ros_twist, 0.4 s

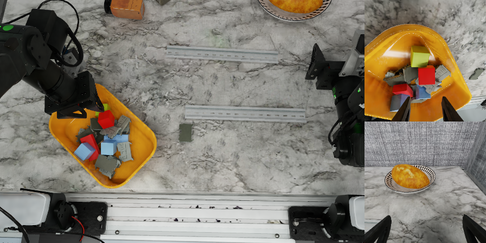R 369 -314 111, 98 -3 -18, -3 -100 0, 92. L 229 233 97, -9 -25 -96, 25 -94 22, 40. Camera 7 -6 712, 30 6 -95, 2 -100 -5

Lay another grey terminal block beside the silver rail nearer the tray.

right_twist: {linear: {x: 0.000, y: 0.000, z: 0.000}, angular: {x: 0.00, y: 0.00, z: 0.00}}
right_gripper: {position: 0.092}
left_twist: {linear: {x: -0.017, y: -0.006, z: 0.001}, angular: {x: 0.03, y: -0.02, z: -0.06}}
left_gripper: {position: 0.055}
